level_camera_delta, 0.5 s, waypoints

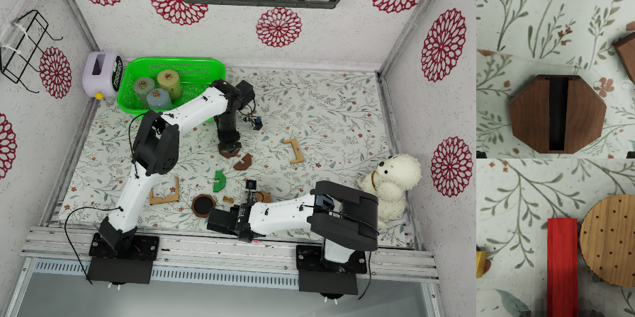R 30 895 290, 5 86 51, 99 2 -12, 38. L -35 861 536, -2 100 0, 20 0 -98, 93. Camera 912, 0 88 48, 100 0 0

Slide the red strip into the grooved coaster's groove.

R501504500499501499495 L500500500500500500501
